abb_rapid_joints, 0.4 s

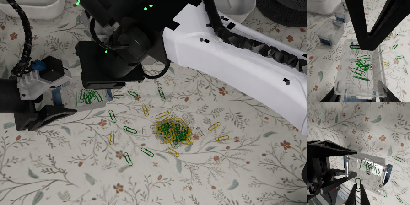R joints 50 112 96 -51 -20 38, 257 82 129, -3 49 -87, 25 -84 -48, 7. L joints -11 79 33 -12 47 49, 251 130 75, 21 -78 -59, -96 -27 1, 56. Camera 3 3 704, 36 -5 -93, -1 -100 5
T_ROB_R: MoveAbsJ [49.7,112.4,95.6,-50.8,-20.0,38.0], vmax, fine, tool0;
T_ROB_R: g_MoveTo 6.5;
T_ROB_L: MoveAbsJ [-11.5,78.6,32.6,-12.3,46.8,49.0], vmax, fine, tool0;
T_ROB_L: g_MoveTo 55.6;

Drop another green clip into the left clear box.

T_ROB_R: MoveAbsJ [49.7,111.9,95.9,-50.9,-19.7,37.8], vmax, fine, tool0;
T_ROB_R: g_MoveTo 0.0;
T_ROB_L: g_MoveTo 14.2;
